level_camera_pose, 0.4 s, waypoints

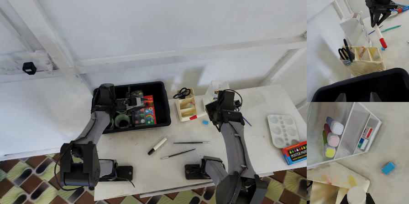R 281 752 364, 8 84 53, 41 46 -79, 17. L -49 686 375, 96 21 19, 10 39 -92, 29. Camera 900, -1 87 49, 100 2 0
R570688341508584553541546421017 L488672344596521519510539408029

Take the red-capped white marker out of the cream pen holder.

R577704331487598513515515402000 L488671344596521519510539408029
